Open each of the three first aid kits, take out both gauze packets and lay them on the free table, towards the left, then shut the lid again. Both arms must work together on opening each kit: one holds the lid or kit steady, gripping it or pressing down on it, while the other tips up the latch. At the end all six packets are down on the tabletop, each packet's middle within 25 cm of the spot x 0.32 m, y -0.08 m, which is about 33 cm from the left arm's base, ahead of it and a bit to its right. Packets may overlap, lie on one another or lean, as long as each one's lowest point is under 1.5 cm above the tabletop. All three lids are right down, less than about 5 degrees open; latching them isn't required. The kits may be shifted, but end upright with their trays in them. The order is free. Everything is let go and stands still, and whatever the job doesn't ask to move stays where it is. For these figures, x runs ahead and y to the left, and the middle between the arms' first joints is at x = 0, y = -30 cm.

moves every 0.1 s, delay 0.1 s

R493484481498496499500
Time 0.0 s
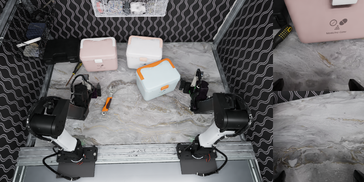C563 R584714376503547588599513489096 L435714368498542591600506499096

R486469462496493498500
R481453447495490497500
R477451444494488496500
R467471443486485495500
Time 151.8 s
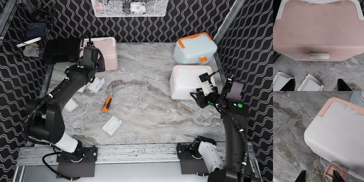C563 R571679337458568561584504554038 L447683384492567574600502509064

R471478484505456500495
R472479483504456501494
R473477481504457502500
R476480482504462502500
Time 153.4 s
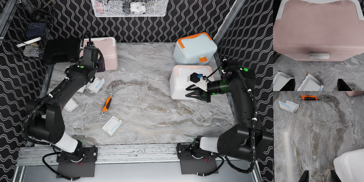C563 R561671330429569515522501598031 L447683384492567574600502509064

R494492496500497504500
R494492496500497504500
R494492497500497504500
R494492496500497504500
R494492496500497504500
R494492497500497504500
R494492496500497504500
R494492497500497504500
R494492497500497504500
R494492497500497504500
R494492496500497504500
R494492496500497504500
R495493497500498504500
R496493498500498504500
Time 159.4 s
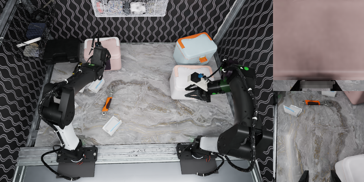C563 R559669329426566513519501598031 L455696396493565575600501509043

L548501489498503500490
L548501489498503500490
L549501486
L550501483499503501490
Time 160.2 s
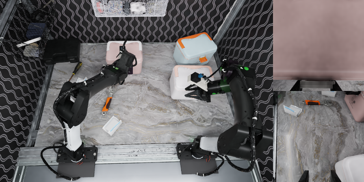C563 R559669329426566513519501598030 L487696389500565576600501500043

L549501472499502501490
L549501471
L545502467499502501490
L541502464499502501490
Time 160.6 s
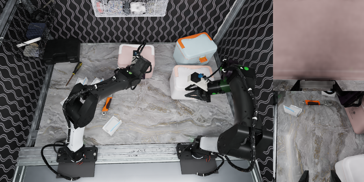C563 R559669329426566513519501598030 L504696382503565576600501496043

L527502454499502501490
L515502448499502501490
L504502440499502501490
L496503434498503502490
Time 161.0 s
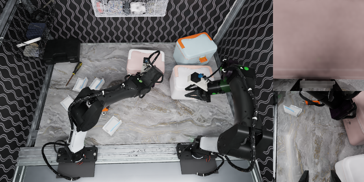C563 R559669329426566513519501598030 L516696370506564576600501491043

L492502432497502502490
L490503434497502501490
L484502437
L479502440498500501490
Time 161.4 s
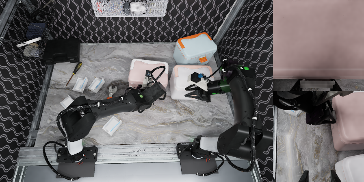C563 R559669329426566513519501598030 L517696350511565575599501485043

L477502443
L476502446499499501490
R478501506499500498500 L476502449
R457501511499500496500 L475502452499498501490
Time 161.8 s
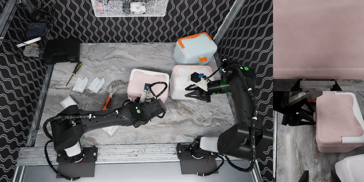C563 R559669329426566513518502598030 L515696333514565575598501481043

R442502516499501493500 L475502456500497501490
R443503520500506492500 L475502459500497501490
R453510524500510492500 L475502462500497501490
R460515527500511494500 L475502466500497501490
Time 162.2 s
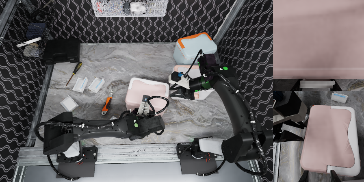C563 R539668329428569504509504599030 L513696319516565574598501478043

R469523527501511495500 L477502478500496501490
R472528525501510496500 L480501489500495501490
R481529520502509497500 L482501497500495501490
R488525517504507498500 L483501498500496501490
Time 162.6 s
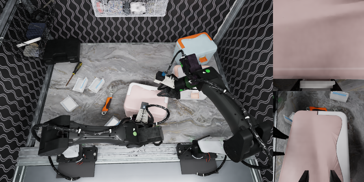C563 R527675332431572505514506599030 L511696312517565574597501477043

R495519516505506499500 L485501498500496501490
R498516514506505499500 L485501498500496501490
R498515512505504499500 L485501498500496501490
R499515510505503499500 L485501498500496501490
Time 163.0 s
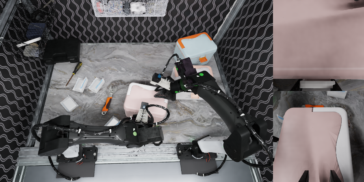C563 R526681334432573507517506598030 L511696312517565574597501477043

R499513509505502499500 L485501498500496501490
R499513508505502499500 L486501499500496501490
R499512508505502499500 L489501500
R500513508504502499500 L493501501
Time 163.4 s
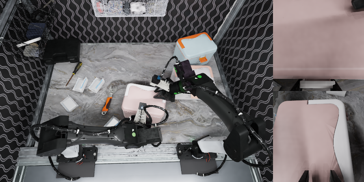C563 R525684334432573508518506598030 L509696311514565574598501480043

R499511508504502499500 L496500501
R500511508504502499500 L497500501
R500509507504502499500 L497500501
R500508507503502499500 L497500501
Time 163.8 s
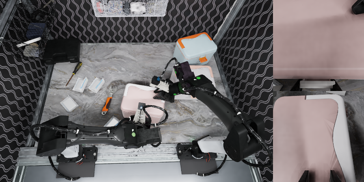C563 R525686334431572509518505598030 L508696311514565574598501481042

R501508505503502498500 L497500501
R501508505502502498500 L497500501
R501508505502502498500 L497500501
R501508504502502498500 L498500500
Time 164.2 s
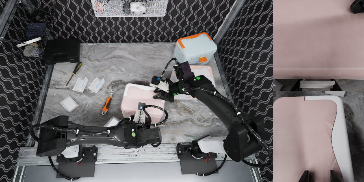C563 R525686335431572509518504598030 L508696311514565574598501481043

R501508504502502498500 L498500500
R501508504502502498500 L498500501
R501508504502502498500 L498500501
R501507504502502498500 L498500501
R502507503501502498500 L498500500
R502507502500502497500 L498500500
R502507502500502497500 L498500501
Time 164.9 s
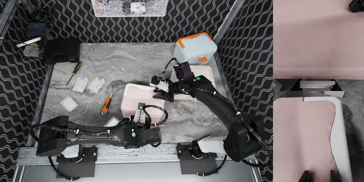C563 R525686335431571510518503598030 L508696311514565574598501481043

R502507502500502497500 L498500501
R502507502501502497500 L498500501
R502507502501502497500 L498500501
R503507502500502498500 L498500501
R503507501 L498500500
R503507501 L498500500
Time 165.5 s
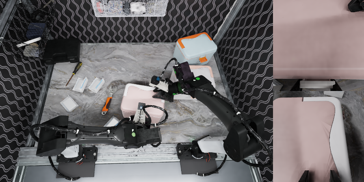C563 R524686336431571511518502598030 L508696311514565574598501481043

R503507501 L498500500
R503507500 L498500501
R503507500 L498500501
R503507500499501497500 L498500501
R504507499499501497500 L498500501
R504507499499501497500 L498500501
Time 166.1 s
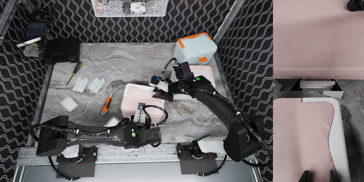C563 R524686336430571512518502598030 L508696311514565574598501481043

R504512499499501497500 L499500500
R504516499499501497500 L500501500
R504516499499501497500
R505516498498501497500
R506516497497502496500
R506516497497502495500
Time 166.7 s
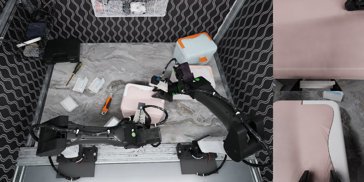C563 R523686336428569512517501599030 L508696311513565574598501481043

R507516497497502494500
R507516497497502494500
R507516497497502494500
R507516497497502494500
R507516497497502494500 L500499499493500501490
R507516497497502494500 L500498498486500503490
R507516497497502494500 L500497496479501504490
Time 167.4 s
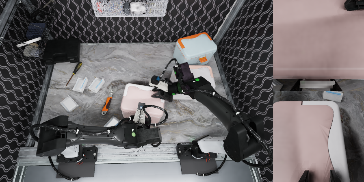C563 R523686337428569512518501598030 L508696311513567573598501481043

R508516497497502494500 L501497495477501505490
R508516497497502494500 L501495495478501504490
R508516497497502494500 L501494495479501504490
R508516497497502494500 L500493495485501503490
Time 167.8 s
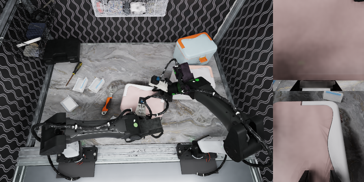C563 R523686337428568512518501598030 L508696310510582557598501482043

R508516497497502494500 L500491495490502502490
R508516497497502494500 L501491496500502500490
R508516497497502494500 L501492497507501499490
R508516497497502494500 L501493497514501497490
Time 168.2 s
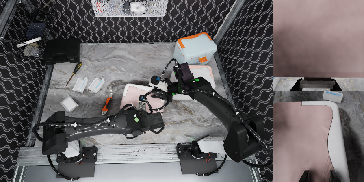C563 R523686337428568512517501598030 L508694309508586550598501482043

R508516497497502494500 L500493499520501496490
R508516497497502494500 L500493499523501495490
R509516497497502493500 L500492499523501495490
R509516497497502493500 L500493499524501495490
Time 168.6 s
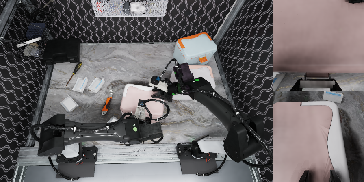C563 R523686336428568512517501598030 L508694309511575566598501483043

R509515497497502493500 L500494499524501495490
R509516497497502493500 L500495499524501495490
R509516497497502493500 L501495499524501495490
R509516497497502493500 L501496500524500495490
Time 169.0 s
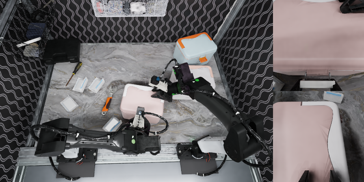C563 R523686336428568512517501599030 L507695308514556582598501482043

R509516497497502493500 L502496500524500495490
R510516498497502493500 L502497501518500496490
R510516498497502493500 L503496501511500497490
R510516498497502493500 L503496501506500498516
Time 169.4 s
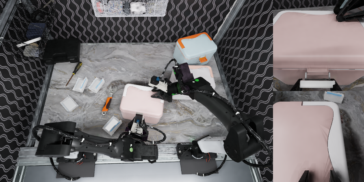C563 R522686336427568512517501599030 L507695308516538591598501482043

R510515498497502493500 L503496502504500499516
R510515498497502493500 L502497501503500500512
R510515498497502493500 L502498501
R509515499497502493500 L501498501503500502500
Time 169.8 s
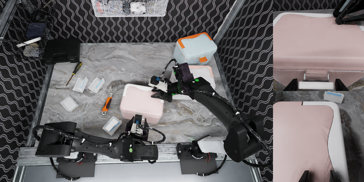C563 R522686336427568512517501599030 L507694308517536592598499482057

R509515499497502493500 L501498501503500502500
R509515499498502494500 L501487499496500503500
R509515499498502494500 L501477497489501505500
R509514499498502494500 L502469497483501506492
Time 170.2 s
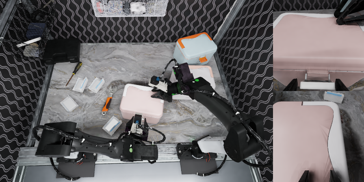C563 R522686336427568512517501599030 L507693308516537592598500483057

R508514498498502494500 L500466499479502506492
R508515498497502494500 L497479504480502507483
R508515498497502494500 L497490506481503508487
R508514499498502494500 L497509505487504509488
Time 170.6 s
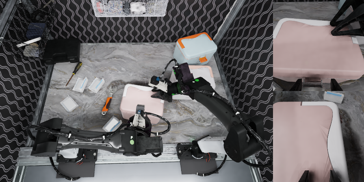C563 R522686336427568512517501599030 L509683309515552584599496485041

R508515498497502494500 L500517504492505507494
R508515498497502494500 L502521499495505505500
R508515499497502494500 L503524498497504504500
R508514499498502494500 L504522495498504503500
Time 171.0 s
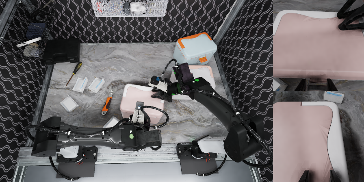C563 R522686336427568512517501599030 L507687310513560579599499484033

R509515499497502494500 L505522494499504502500
R508515498497502494500 L505522492499503502500
R508515498497502494500 L505523490499503502500
R512502496498501495500 L505518492499503502500
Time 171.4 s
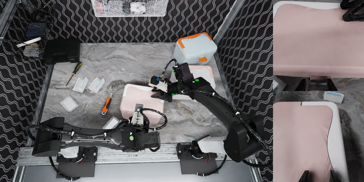C563 R522686336427568512517501599030 L506692309513560579599500484033

R516489495499501496500 L504511495499503501500
R520477492499501497500 L505502499499502501511
R521465490501500499500 L505497502499502501511
R524464483502499504500 L505496502499502501517
